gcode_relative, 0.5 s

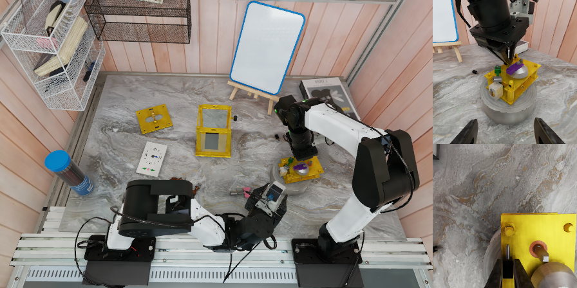R 286 -261 101, 6 -36 -93, -98 -20 1, 9. L 145 -150 119, 80 -58 -16, -59 -81 0, 56. Camera -151 41 839, 54 -2 -84, 1 -100 2

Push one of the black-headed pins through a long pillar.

T1 G91 G1 X-0.5 Y-3.7 Z0.7 A0.0 B-0.1 C-0.2 S0.0
T2 G91 G1 X0.0 Y0.0 Z0.0 A0.0 B0.0 C0.0 S56.9
